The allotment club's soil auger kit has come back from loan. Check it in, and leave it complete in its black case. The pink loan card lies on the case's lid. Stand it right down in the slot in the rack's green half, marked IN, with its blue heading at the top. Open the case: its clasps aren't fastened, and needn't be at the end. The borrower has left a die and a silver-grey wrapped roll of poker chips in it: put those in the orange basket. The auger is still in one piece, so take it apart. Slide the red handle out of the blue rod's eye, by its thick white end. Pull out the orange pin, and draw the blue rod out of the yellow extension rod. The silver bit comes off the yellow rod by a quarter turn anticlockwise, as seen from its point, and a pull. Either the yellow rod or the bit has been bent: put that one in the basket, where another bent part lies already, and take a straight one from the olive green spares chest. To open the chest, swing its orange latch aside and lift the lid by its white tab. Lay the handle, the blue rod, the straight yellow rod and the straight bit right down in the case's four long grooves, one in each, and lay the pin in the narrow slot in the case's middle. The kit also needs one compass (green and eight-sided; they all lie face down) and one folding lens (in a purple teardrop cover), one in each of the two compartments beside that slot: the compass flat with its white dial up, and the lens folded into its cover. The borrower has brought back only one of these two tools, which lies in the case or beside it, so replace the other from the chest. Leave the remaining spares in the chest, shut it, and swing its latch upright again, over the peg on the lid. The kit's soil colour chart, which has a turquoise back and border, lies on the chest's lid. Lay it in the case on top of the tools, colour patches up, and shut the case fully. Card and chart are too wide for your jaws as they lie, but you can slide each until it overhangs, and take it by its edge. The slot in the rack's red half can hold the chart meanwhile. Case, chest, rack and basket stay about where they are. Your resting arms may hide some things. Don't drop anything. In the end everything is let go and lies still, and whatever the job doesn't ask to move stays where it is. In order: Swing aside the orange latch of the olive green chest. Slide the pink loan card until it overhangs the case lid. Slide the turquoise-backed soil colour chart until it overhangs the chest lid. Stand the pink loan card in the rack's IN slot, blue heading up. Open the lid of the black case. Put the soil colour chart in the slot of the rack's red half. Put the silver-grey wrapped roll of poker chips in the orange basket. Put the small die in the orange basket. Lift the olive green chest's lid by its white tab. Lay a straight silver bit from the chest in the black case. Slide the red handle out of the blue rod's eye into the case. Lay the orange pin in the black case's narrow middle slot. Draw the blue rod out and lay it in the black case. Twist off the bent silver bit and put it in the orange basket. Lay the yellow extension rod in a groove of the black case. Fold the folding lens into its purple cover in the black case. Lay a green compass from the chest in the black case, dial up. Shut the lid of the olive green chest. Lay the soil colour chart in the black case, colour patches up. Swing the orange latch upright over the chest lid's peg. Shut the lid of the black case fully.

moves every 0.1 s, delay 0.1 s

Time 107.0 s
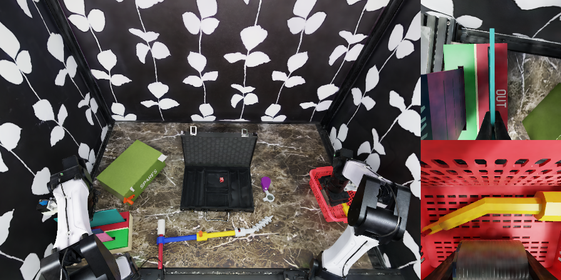C550 R622713353518598503512501401065 L392684322466594493484501599004

L501505500
L501503499501500500497
hold
hold
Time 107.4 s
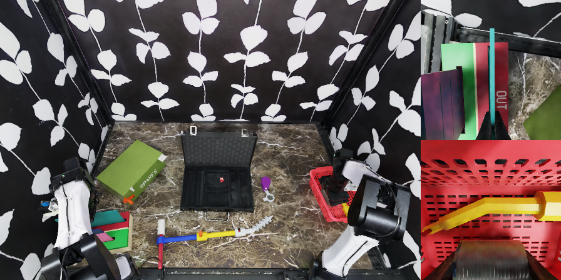C550 R622713353518598503512501401065 L392686322466594494484501599004

hold
hold
hold
hold
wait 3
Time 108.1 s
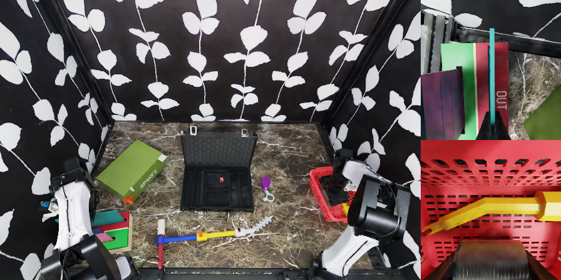C550 R622713353518598503512501401065 L392686321466594494484500599004

L501501500500500500519
L501501500500500500519
L501501500500500500515
hold
hold
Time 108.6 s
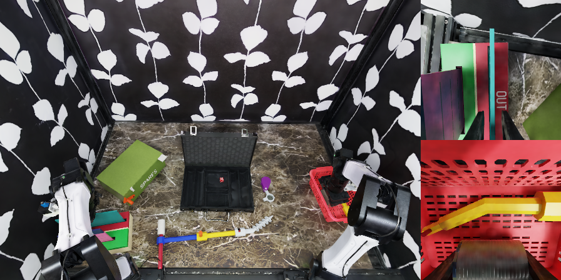C550 R622713353518598503512501401065 L392686321466594495484500599021

hold
L501490500
L501479500
L500464502505501501506
L501453503510501502506
L502463500508501501500
L506475504505509501500
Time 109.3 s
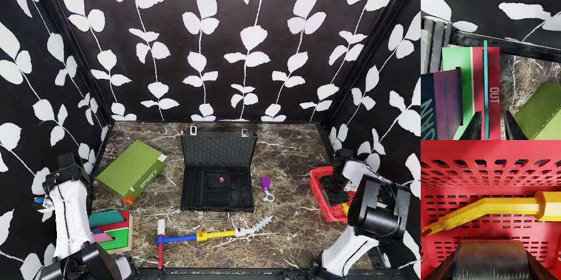C550 R622713353518598503512501401065 L392674323463593503484490598026

L509487510501516502500
L511492518500523503500
L512492523500527505500
L511493526501528506500
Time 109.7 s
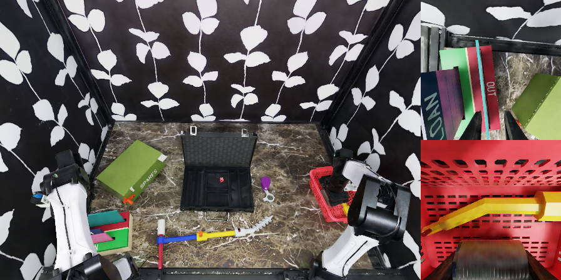C550 R622713353518598503512501401065 L394672325462592508497490599026

L511495526501528507500
L511498526501528507500
L511498527500529507500
L511498528501529508500
